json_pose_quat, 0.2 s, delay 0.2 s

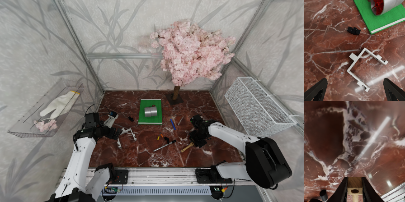R 186 -227 40, -7 8 -99, -88 -48 2, 21. L 251 302 153, 52 -25 -82, -43 -90 0, 96. Camera -54 58 797, 64 0 -77, -1 -100 0
{"right": {"position": [0.186, -0.227, 0.040], "rotation": [0.017, -0.858, 0.512, 0.050], "gripper": 0.021}, "left": {"position": [0.251, 0.302, 0.153], "rotation": [0.066, 0.930, -0.209, 0.295], "gripper": 0.096}}

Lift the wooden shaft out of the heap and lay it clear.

{"right": {"position": [0.191, -0.231, 0.015], "rotation": [0.025, -0.865, 0.500, 0.044], "gripper": 0.000}}
